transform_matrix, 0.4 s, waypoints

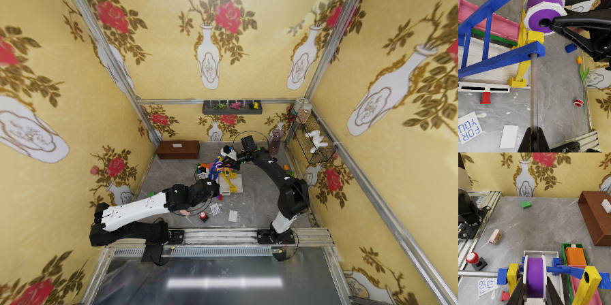R 310 -16 274, -4 91 -42, 100 4 0, 20. L 184 9 256, 61 -45 -65, 0 -82 58, 6. Camera -134 -53 893, 65 0 -76, 0 -100 -1
right matrix: -0.015 0.999 -0.037 0.310 0.416 0.040 0.909 -0.016 0.909 -0.002 -0.416 0.274; gripper: 0.020
left matrix: 0.789 0.001 0.615 0.184 0.355 -0.817 -0.454 0.009 0.502 0.576 -0.645 0.256; gripper: 0.006

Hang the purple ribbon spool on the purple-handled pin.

right matrix: 0.003 1.000 -0.013 0.316 0.445 0.010 0.896 -0.012 0.896 -0.009 -0.445 0.261; gripper: 0.000
left matrix: 0.788 0.002 0.616 0.185 0.356 -0.817 -0.453 0.010 0.503 0.576 -0.645 0.256; gripper: 0.000
